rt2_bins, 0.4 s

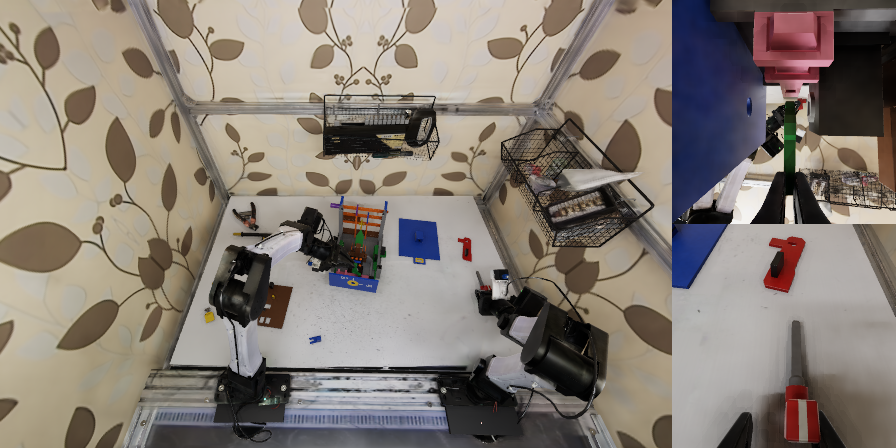R 282 -412 27, 80 0 -60, -1 -100 -1, 37. L 323 33 135, -15 -85 -50, 98 -18 1, 7. Camera -127 70 889, 63 1 -78, 1 -100 -1

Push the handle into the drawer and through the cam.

0 129 128 128 127 128 129 255 128 128 128 128 128 128 255
